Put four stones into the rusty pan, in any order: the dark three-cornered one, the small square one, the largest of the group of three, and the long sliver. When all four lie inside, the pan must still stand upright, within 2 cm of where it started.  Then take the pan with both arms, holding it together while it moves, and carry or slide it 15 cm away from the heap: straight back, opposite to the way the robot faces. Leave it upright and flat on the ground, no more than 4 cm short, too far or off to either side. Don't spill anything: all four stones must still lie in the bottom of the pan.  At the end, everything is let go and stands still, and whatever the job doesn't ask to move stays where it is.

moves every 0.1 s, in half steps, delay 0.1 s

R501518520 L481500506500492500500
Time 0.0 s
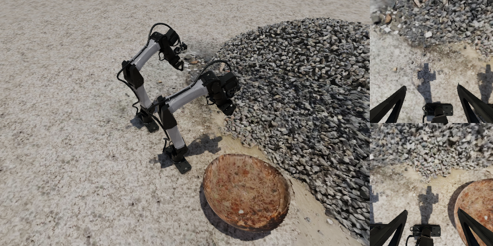C548 R553696450537589527556502417092 L491695545539588527557500418092

R501534541499502502500 L464500514500484500500
R501546557499504502490 L445500521500476500500
R502548561499508502490 L435494519502474500500
R504554561497512505495 L430492516501472498500
R505540540497512505500 L451492509503480497500
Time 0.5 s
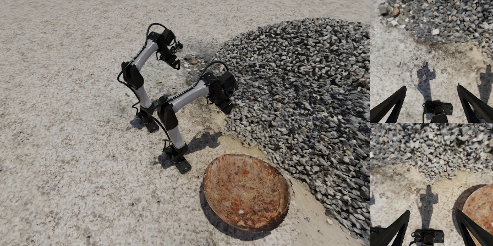C548 R554705462535590527559501419083 L482696549535588532568500427092

R507542539497514505493 L453494509502480500500
R507542548499512502493 L447496512502478500500
R506552562499510502500 L434496517502472500500
R504542542497510503500 L451494509502480500500
R504542542497512503493 L453494509502480500500
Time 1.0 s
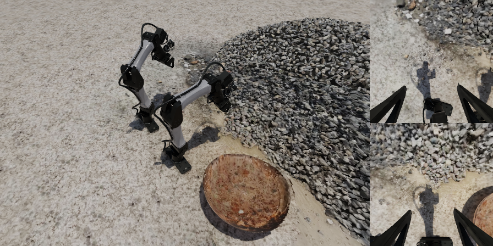C548 R554713471534591525556501417077 L473696553530588537578500438092

R505544550498512500493 L447494512502478500500
R506554562499510502500 L436496515502474500500
R504544542497508505500 L454496507502482500500
R504542542497510503492 L456496506501482498500
R506542552498510500492 L449494510501478498500
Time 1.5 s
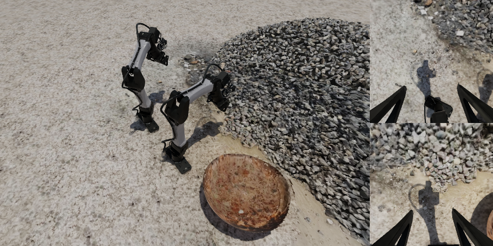C548 R555723482533592522553501415066 L462696557523588542587501451092

R505554565499508502500 L440494514501474498500
R504544544497508503500 L461494507501482498500
R504542544499508502493 L461494507501484498500
R506542554498508500493 L454494513501480498500
R507552566498508500500 L442494517501474498500
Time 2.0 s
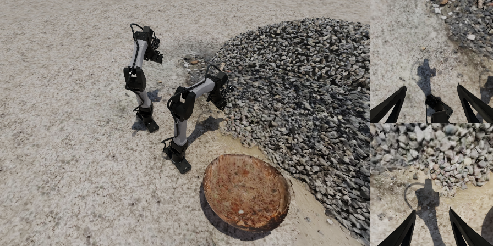C548 R555732492531593519552500414058 L452696560516588545594501465092

R508536552500508500500 L462494513501482498500
R513522556503508497493 L461492517501482498500
R516516568505508495493 L454490521503480497500
R515530583505508497500 L442488526503474497500
R512524561503506497500 L460482522508482498500
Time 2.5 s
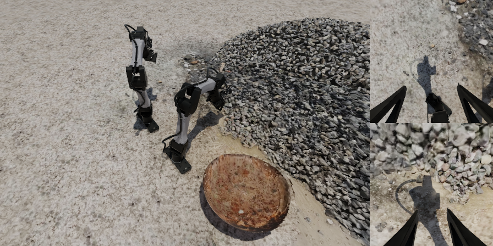C548 R555745503528595515550499413050 L440698563508590544598500482092

R515528554503508497495 L466478520510484498500
R522530559505508495495 L464476521510484498500
R521532563505506495500 L462478521508484498500
R518548551503504497500 L477478518508488498500
R523546544505504495500 L491478512508494498500
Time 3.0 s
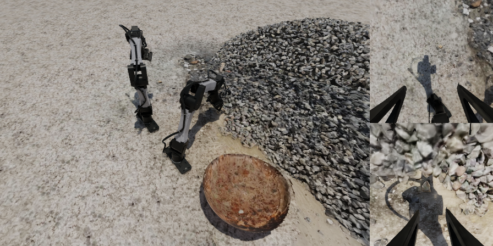C548 R556754511527595513548498412046 L433698565504590544600500491092

R520530534505504495500 L496476509510496500500
R518530525 L496478509510496500500
R520528522503502495500 L496480509508496500500
R519530518 L497480507508496498500
R513524511 L497480507508496498500
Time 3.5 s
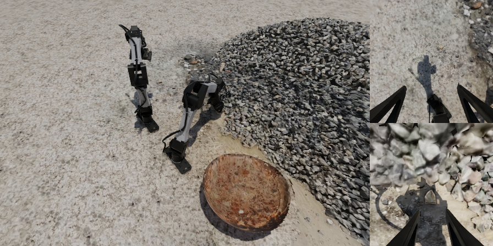C548 R559763515528595514547499412046 L433697565503589545600500492092

R512522509 L497480507508496498500
R512520507 L497480507508496498500
R512524506 L497480507508496498500
R511524504 L497484505506496499500
R509526504 L499490504
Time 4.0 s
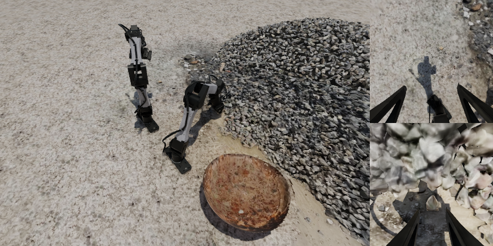C548 R560767517529594515547500412046 L432696566503588547600501493092

R509528502 L500494502
R508526500 L500496502
R506520499 L500496502
R505514497 L500496502
R505512497 L500496502
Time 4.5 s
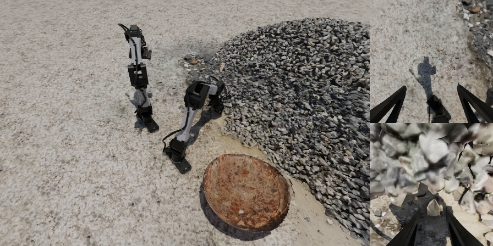C548 R560769518529594515547500412046 L432696566503588547600500493092

R506512499 L500496502
R506512499 L500496502
R505512497 L500496502
R506510499
R506510499
R506510499
R506510499
R506510499
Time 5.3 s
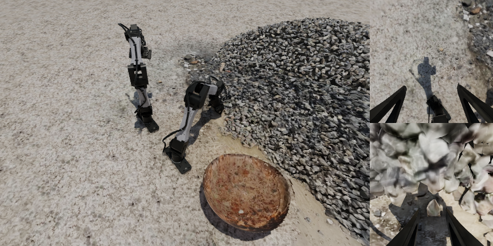C548 R560769518529595515547500412046 L432695566503588548600500494092

R504508499
R504504499
hold
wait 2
R502500500500500500495
R502500500500500500495
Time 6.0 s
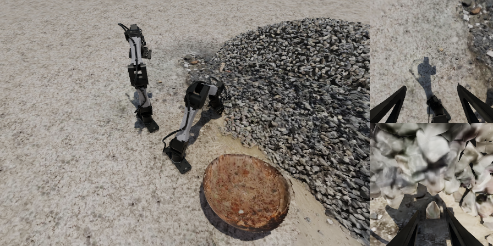C548 R561770518529594514547499412044 L432695566503588548600500494092

R502500500500500500493
R502500500500500500493
R502500500500500500493
R502500500500500500493
R502500500500500500493
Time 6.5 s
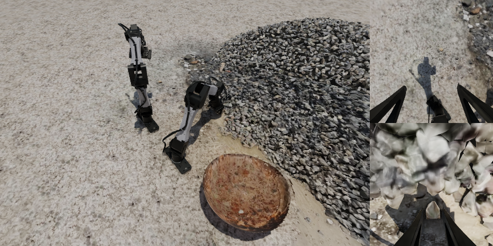C548 R561770518529594514547499412031 L432695566503588548600500494092

R502500500500500500493
R502500500500500500493
R500500500500500500493
R500500500502500500493
R500500500502500500493
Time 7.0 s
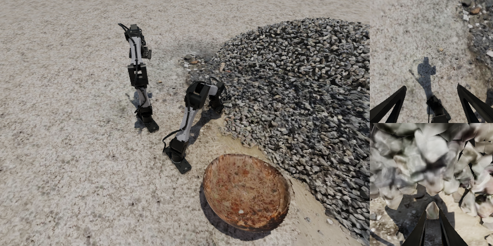C548 R561770518530594515546499411020 L432695566503588548600500494092

R498500499500500500493
R497500497499500502495
R498500499500500502495
R498480499500500502506
R498460499
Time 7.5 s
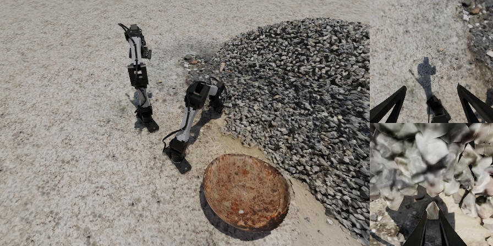C548 R561770518530594515546499411019 L432695566503588548600500494092

R492428492
R492396494
R496380501511500493500
R503370514516500490500
R506394517516500490500
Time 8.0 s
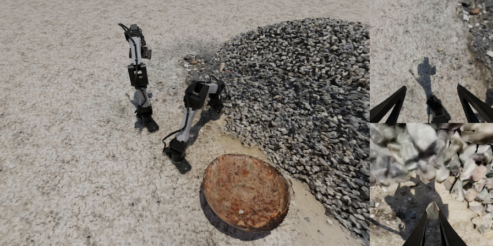C548 R558762513526596509546496412019 L432695566503588548600500494092

R506424515515500492500
R503446512511500493500
R502450510509500494500
R502450510509500496500
R502452510509500496500
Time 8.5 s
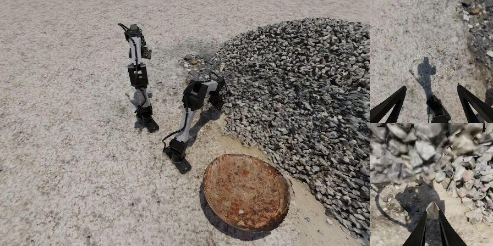C548 R559759513527596510546496411019 L432695566503588548600500494092

R503450512511500493500
R503450514511500493500
R503450512511500493500
R503450514511500493500
R503450514511500493500
R503450514511500493500
R503450514511500493500
R503450512511500493500
R503454512511500493500
R502466510507500496500
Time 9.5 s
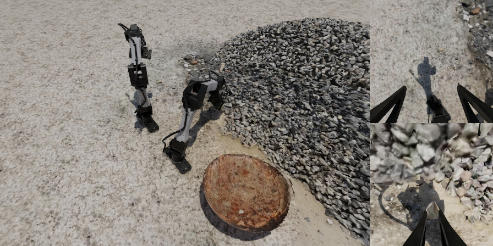C548 R559756513529595513546498411019 L432695566503588548600500494092

R502478508
R501484506
R499486506
R499488504
R499488504
R499488504
R499488504
R499488504
R499488504
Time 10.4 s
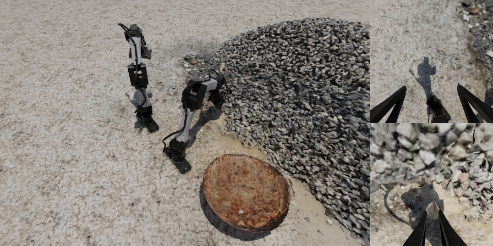C548 R559754514529595514546498411019 L432695566503588548600500494092

R499490504
R499492502
R500494502
R500494500
R500496500
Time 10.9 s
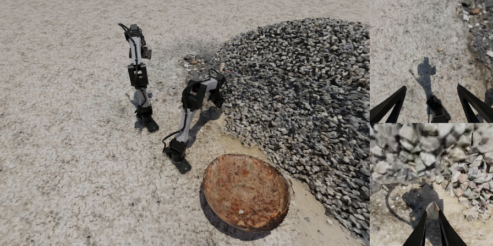C548 R559753514529595514546499411019 L432695566503588548600500494092

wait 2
R502486483502502500500
R504474466502504500500
R507464441500506500500
R508472418497508503500
R507486414493508506500
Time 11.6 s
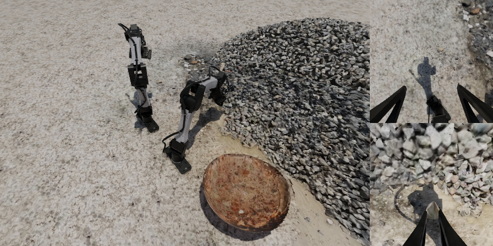C548 R561744509533593517543501410019 L432695566503588548600500494092

R504496413491506506500
R502500411494506508500
R501500407494506508500
R497510435494502508500
R496514437494500508500
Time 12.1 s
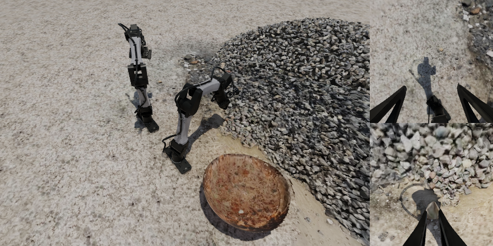C548 R565736493535593514536501407019 L432695566503588548600500494092

R495520427494502510500
R500516410494504510500
R503512405494504508500
R499514408494502508500
R497522408494502510500
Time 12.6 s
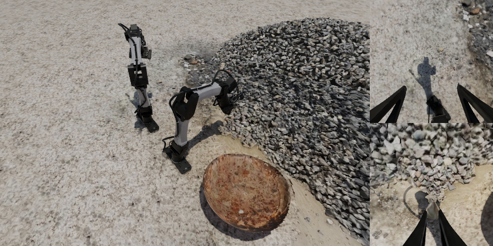C548 R568733477536593512530501405019 L432695566503588548600500494092

R492528438494500510500
R492528440494498512500
R494530432494500512500
R498528412494502512500
R499524408496502509500
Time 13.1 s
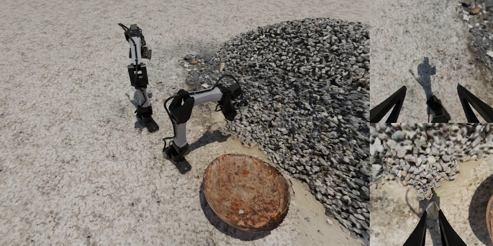C548 R570732461536593509525500403019 L432695566503588548600500494092

R496524413496500509500
R495526415496500511500
R492530446497496513500
R492532446499496513500
R494530438499498513500
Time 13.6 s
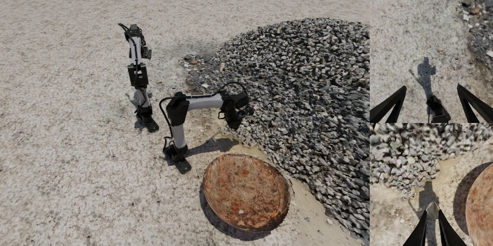C548 R573730446537593506520499402019 L432695566503588548600500494092

R496528419500502510500
R497528418500502510500
R496532421500500510500
R496534423501498512500
R493536452501494512500
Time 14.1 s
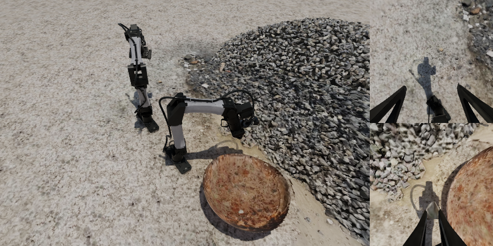C548 R575729428538593503513498401019 L432695566503588548600500494092

R495538454503494512500
R499542445503498512500
R503544425503502512500
R507550424505500511500
R511552425504498509500
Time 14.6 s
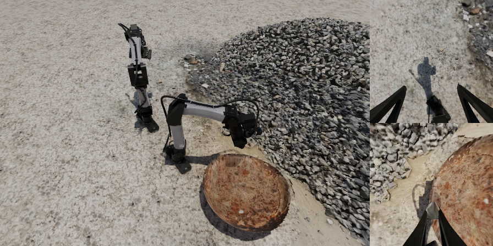C548 R575731412536593500507497400019 L432695566503588548600500494092

R516550427506498507500
R512542456506496507500
R514540456505496505500
R520540446505498503500
R524544427505502503500
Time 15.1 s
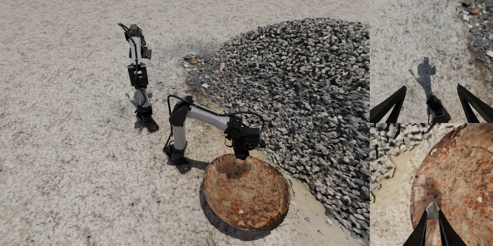C548 R576735400534594499504497400019 L432695566503588548600500494092

R517542451505498505500
R516544455505498503500
R518548446506498501500
R521554430507502503500
R519570432507502504500
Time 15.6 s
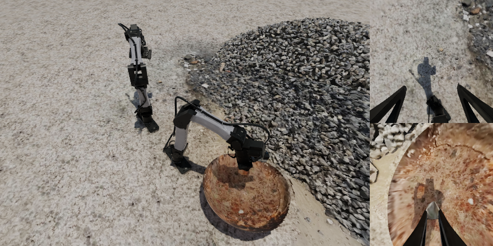C548 R579741384534594497499497400019 L432695566503588548600500494092

R519578440507500503500
R518584445507498503500
R512592456507498504500
R509594469507496504500
R506588482509496504500
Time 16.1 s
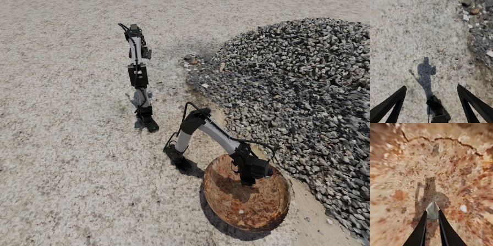C548 R583752371535593494496496400019 L432695566503588548600500494092

R498584492510496506500
R492580500512496509500
R487580507512496509500
R486576509512496509500
R484574512511496510500
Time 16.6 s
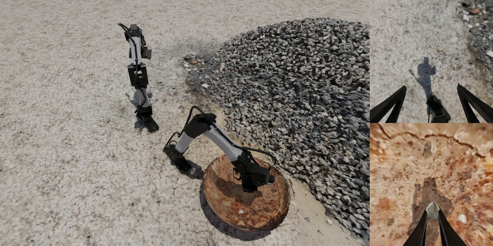C548 R585757367537593494496495400019 L432695566503588548600500494092

R482574512512496509500
R482574512512498509500
R480574513512498509500
R481574515512498509500
R481568515512498509500
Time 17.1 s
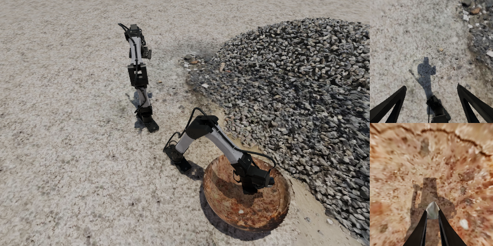C548 R586761366537593494496495400019 L432695566503588548600500494092

R479562517513496511500
R479558517512496509500
R481556517512496509500
R479554517512498509500
R481554517511498510500
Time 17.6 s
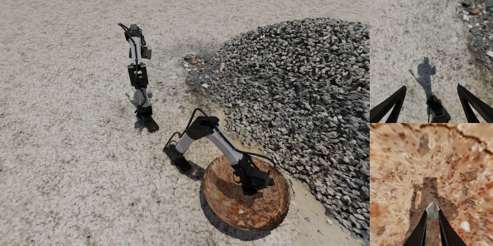C548 R586762366536593494496495400019 L432695566503588548600500494092

R481554517511498510500
R481554517511498510500
R481554517512498509500
R479554517512498509500
R481546517510498508500
R487534513508498506500
R488532511507498504500
R488532511507498504500
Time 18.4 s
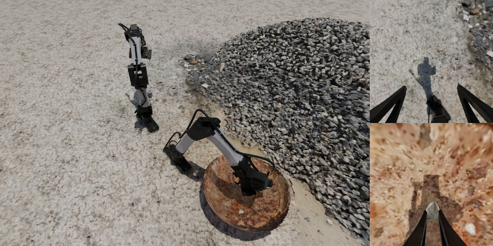C548 R585765367535594496497497400019 L432695566503588548600500494092

R488532511507498504500
R488532511507498504500
R488532511507498504500
R488528511507498504500
R494516508
R499506502
hold
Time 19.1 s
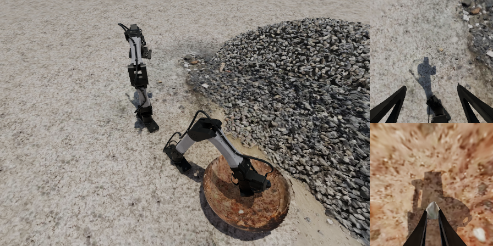C548 R583769368533595499497500400019 L432695566503588548600500494092

R500502500500500500520
R500502500500500500520
R500502500500500500511
hold
hold
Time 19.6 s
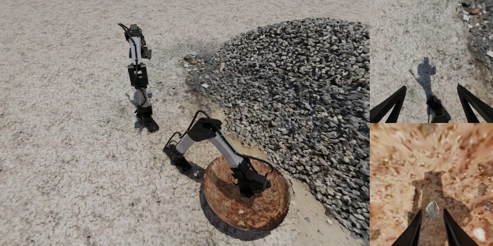C548 R584768368533594499497500400038 L432695566503588548600500494092

hold
R506482499500500498500
R511462495497500497500
R509420496
R511378495496500493500
R516342507491496488500
R515324521488492482500
R510352541488488484500
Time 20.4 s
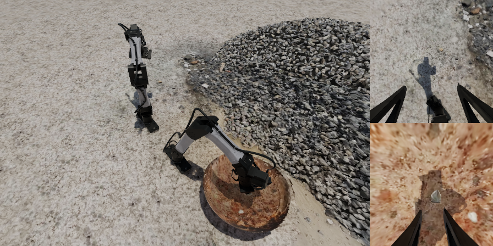C548 R580754371528596502498503400038 L432695566503588548600500494092

R506388560489482488500
R499416574490480492500
R500436551492486494500
R490448554492486494500
R482460564493486497500
